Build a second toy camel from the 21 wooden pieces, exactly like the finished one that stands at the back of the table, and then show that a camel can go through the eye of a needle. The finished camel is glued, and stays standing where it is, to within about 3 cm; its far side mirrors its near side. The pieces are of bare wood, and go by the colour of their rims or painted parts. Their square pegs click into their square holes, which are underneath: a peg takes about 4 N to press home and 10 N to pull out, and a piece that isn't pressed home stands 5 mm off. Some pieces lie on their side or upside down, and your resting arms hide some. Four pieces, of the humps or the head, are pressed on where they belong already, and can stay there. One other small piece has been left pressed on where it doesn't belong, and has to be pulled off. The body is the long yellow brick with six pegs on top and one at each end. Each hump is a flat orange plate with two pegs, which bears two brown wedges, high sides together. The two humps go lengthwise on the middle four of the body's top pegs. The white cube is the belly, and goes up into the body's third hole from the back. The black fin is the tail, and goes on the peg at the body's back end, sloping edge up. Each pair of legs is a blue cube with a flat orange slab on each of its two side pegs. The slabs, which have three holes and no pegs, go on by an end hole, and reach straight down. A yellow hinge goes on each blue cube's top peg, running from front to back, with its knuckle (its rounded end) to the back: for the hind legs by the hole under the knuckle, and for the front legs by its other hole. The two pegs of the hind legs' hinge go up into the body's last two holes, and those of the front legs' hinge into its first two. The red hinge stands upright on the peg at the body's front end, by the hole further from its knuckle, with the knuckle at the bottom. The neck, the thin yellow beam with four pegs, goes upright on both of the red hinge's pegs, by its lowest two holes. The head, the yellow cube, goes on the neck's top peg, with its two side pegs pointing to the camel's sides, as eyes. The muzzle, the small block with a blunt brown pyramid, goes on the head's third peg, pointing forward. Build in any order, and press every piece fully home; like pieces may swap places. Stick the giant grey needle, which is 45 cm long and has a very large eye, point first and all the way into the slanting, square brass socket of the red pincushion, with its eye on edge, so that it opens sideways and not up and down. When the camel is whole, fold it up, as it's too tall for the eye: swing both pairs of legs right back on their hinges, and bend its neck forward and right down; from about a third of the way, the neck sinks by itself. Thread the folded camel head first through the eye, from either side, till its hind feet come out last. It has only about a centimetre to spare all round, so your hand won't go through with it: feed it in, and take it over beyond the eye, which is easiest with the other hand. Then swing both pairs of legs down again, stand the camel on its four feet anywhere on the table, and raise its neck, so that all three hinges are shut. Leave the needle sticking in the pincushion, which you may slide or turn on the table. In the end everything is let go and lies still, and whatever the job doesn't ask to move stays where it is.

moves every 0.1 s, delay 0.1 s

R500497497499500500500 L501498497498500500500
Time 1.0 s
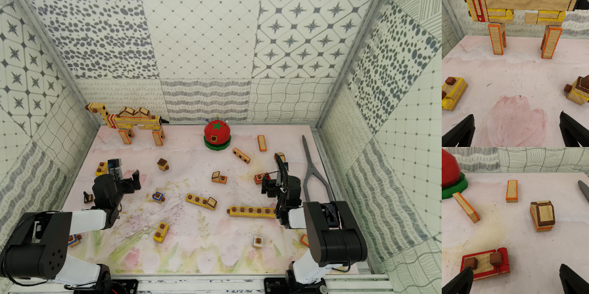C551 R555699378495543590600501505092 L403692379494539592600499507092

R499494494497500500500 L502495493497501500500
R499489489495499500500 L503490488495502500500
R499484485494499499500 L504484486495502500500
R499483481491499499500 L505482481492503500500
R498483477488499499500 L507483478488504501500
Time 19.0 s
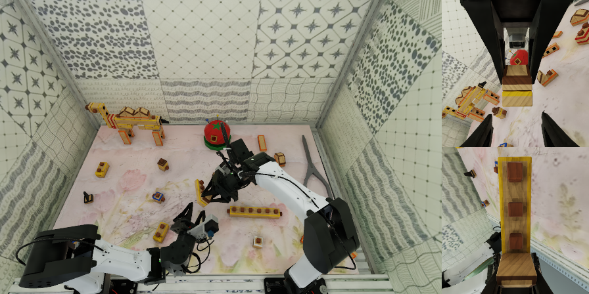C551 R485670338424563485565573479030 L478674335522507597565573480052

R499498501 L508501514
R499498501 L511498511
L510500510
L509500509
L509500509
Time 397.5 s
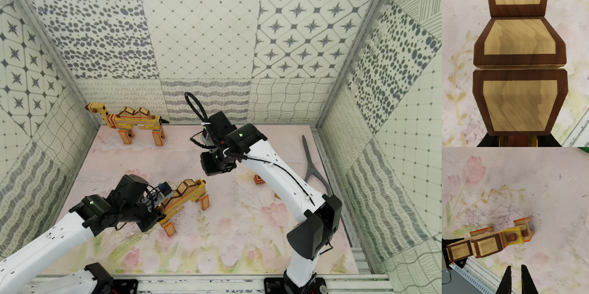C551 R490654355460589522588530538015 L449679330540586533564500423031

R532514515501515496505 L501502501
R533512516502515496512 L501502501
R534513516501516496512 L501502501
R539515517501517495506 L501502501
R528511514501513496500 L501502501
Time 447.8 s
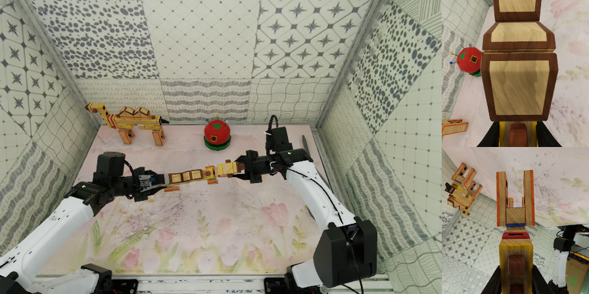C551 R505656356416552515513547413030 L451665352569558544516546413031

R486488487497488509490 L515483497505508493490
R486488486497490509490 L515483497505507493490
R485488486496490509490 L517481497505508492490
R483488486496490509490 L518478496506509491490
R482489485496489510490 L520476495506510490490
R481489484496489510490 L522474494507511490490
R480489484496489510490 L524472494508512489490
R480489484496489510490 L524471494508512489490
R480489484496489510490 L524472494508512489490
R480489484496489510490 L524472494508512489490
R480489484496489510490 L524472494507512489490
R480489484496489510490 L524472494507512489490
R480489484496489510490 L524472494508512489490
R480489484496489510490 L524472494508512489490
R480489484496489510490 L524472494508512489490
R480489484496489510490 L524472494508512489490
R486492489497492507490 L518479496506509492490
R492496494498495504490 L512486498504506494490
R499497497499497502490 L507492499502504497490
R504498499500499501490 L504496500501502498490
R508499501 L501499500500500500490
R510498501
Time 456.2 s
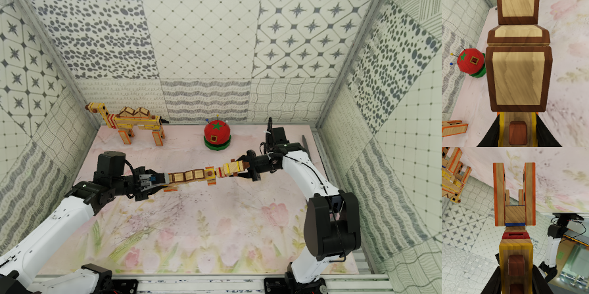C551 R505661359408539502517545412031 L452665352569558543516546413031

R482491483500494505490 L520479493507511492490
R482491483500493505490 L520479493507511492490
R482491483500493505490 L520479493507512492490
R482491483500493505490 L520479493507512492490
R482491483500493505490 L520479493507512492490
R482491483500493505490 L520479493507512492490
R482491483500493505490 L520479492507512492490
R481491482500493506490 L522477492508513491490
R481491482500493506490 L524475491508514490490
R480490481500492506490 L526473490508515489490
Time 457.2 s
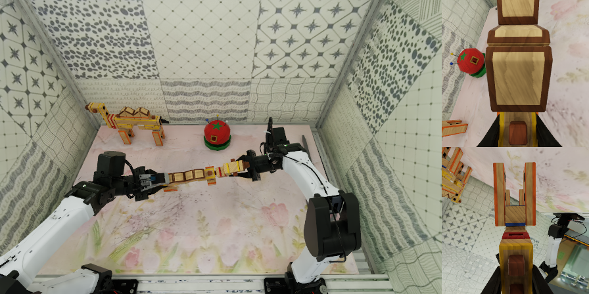C551 R505661360408538502516545412031 L452665352569558544517546413031

R479490480500492506490 L528471489508516488490
R479490480500492506490 L528471489508516488490
R479490480500492506490 L528471490508516488490
R479490480500492506490 L527471489509516488490
R479490480500492506490 L527471489509516489490
R480490480500491506490 L528471489509516489490
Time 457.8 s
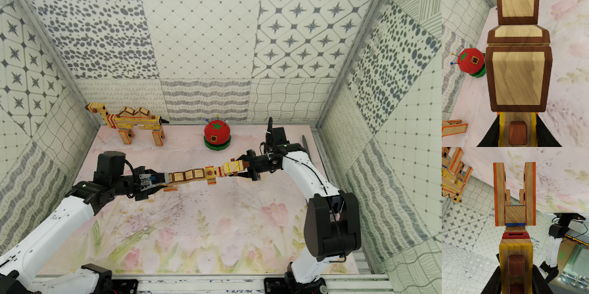C551 R505661360407538502516545412030 L452665352569557544517546413031

R480490480500491506490 L528472489508516489490
R479490480500492506490 L527472489508516489490
R479490480500492506490 L527472489508516489490
R478489479500491507490 L529470488509517488490
R477488478500490507490 L531469487509518487490
R476487477500490508490 L533468486509519486490
R475486476500489509490 L534466485509519485490
R475486476500489509490 L534466485509519485490
R475486476500489509490 L534467485509519486490
R475486476500489509490 L534467485509519486490
R475486476500489509490 L534467485509519486490
R475486476500489509490 L534466485509519485490
R475486476500489509490 L534467485509519486490
R475486476500489509490 L534467485509519486490
R475486476500489509490 L534467485509519486490
R474486475500489509490 L536464486510520485490
R473485473499488510490 L537461486511521484490
R472485472499487510490 L539459486511522483490
R472485470498487511490 L541457485512522482490
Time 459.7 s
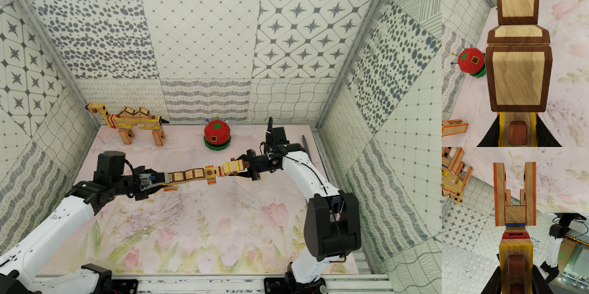C551 R505661360407538503516545412030 L452664353569557544517546413031

R472485470498487511490 L540457485512522482490
R472485470498487511490 L540457485512522482490
R472485470498487511490 L540457485512522482490
R472485470498487510490 L540457485512522482490
R472485470498487510490 L540457485512522482490
R472485470498487510490 L540457485512522482490
R472485470498487510490 L540457485512522482490
R472485470498487510490 L540457485512522482490
R480489479499491507490 L530468489509517487490
R488494488499494504490 L521478493506512491490
R488494488499495504490 L521478493506511491490
R495495493500496503490 L514486495504508494490
R501497497500498502490 L508492498502504497490
R505498500500499501490 L504496499501502498490
R507500502 L501499501500500500490
R507499501
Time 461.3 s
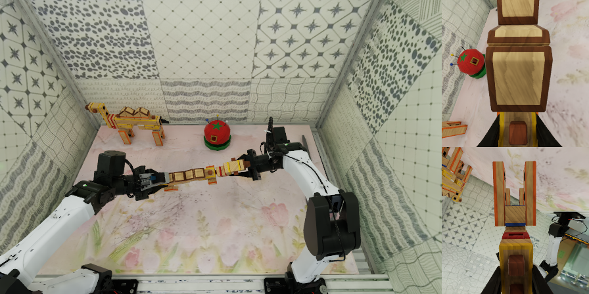C551 R506660360407537501516544412030 L452664353570557543517545412031

R508499501 L502499500
R506496502501497496490 L501498500
R503494502502493493490 L501498500
R500495501502494493490 L501498500
R501499497500493491490
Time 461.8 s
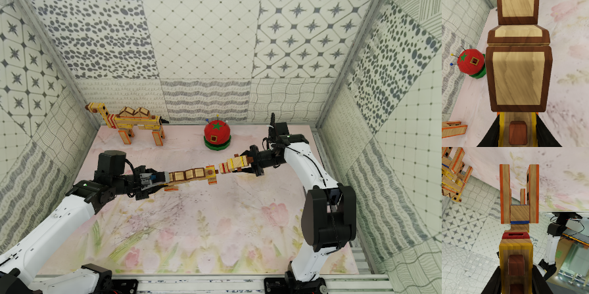C551 R508658364408540500521547414030 L452664353570557543517545412031

R501503493498493490490
R501502496499492489490
R501502495499492489490
R500503493498493490490
R499503492498493490490
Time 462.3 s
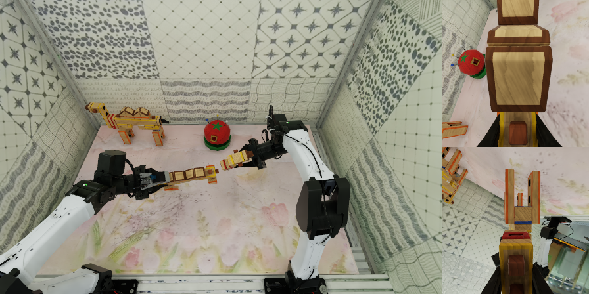C551 R509656365413549494531545416031 L453664353570557543517545413031

R498505491497495493490
R499505491497496495490
R499506492497497496490
R498505494498498497490
R498504495499498497490
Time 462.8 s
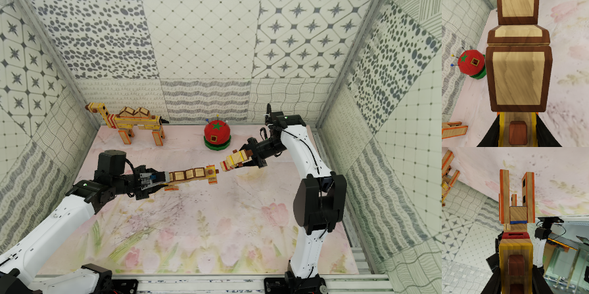C551 R510656364415552490535542416031 L453664353570557543517545413031

R498504495499498497490
R498504495499498497490
R497503496
R497504496
R497504496
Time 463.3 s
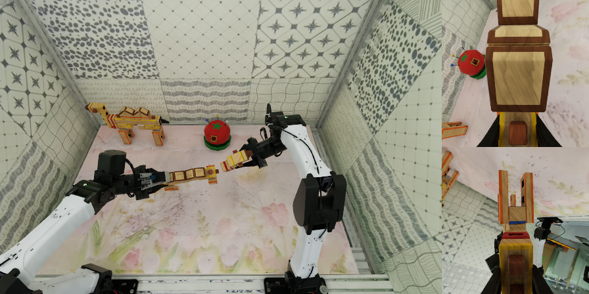C551 R510656364415552490536542417031 L453664353570557543517545413031

R497504496
R497504496
R497504496
R497504496
R497504496
R498503496
R499502498
hold
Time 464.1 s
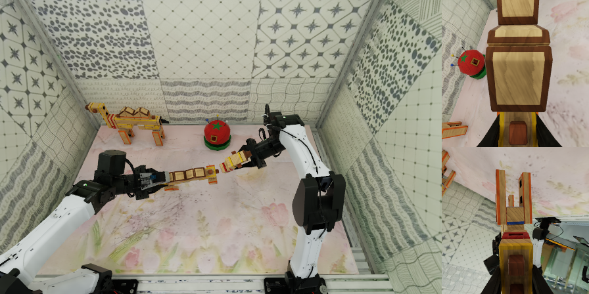C551 R509657363416554488538541417031 L453664353570557543517545413031

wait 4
R495500497501501499490
R491500496501502497490 L500501499
R490500495
R492498496
R493494495501502501490 L502498499501501499490
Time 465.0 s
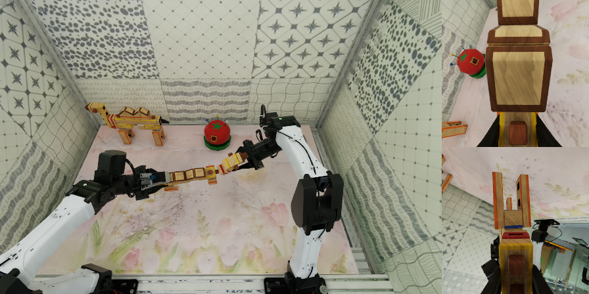C551 R507659363418557489539539416031 L452664353569558543517545412031

R491493494 L504497499501502498490
R492495492 L505494499502503497490
R493496491500499502490 L506491500503503496490
R495502490499499500490 L509481502507504493490
R496507488498499498490 L511471506510504491490
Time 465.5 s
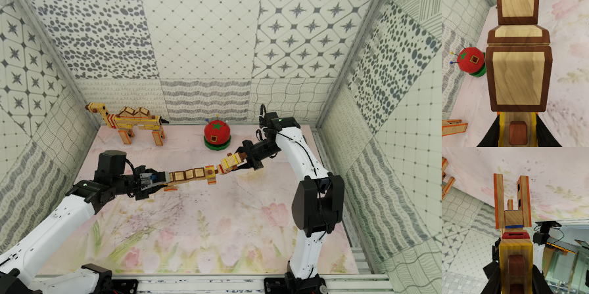C551 R507659363418557490538539416031 L452665353569558544517545412031

R498511488497498496490 L512464507512504490490
R499513487496498494490 L513457510515504488490
R498513487496500500490 L513457510515504488490
R497514487495502505490 L513457509515505488490
R495514486495504510490 L514457509515505488490
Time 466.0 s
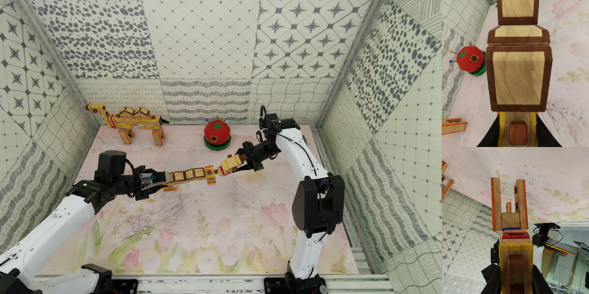C551 R508663362419558490537538415031 L452665353568559544518545412031

R492509489496504514490 L515455509515506487490
R491504491497504516490 L514459508514505488490
R490500492498504517490 L514464507513505489490
R488495493499502516490 L514470505510506490490
R487490493501501516490 L513476503509506491490
